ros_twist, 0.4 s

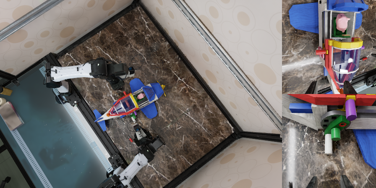R 233 -173 91, 10 70 -71, 99 -13 1, 31. L 297 82 237, 9 -36 -93, -13 -93 35, 34. Camera 262 -157 1346, 9 12 -99, 81 -59 0

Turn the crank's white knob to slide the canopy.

right_twist: {linear: {x: 0.007, y: 0.045, z: -0.049}, angular: {x: 0.01, y: 0.01, z: -0.01}}
right_gripper: {position: 0.030}
left_twist: {linear: {x: 0.002, y: -0.001, z: 0.000}, angular: {x: 0.00, y: 0.01, z: 0.01}}
left_gripper: {position: 0.034}
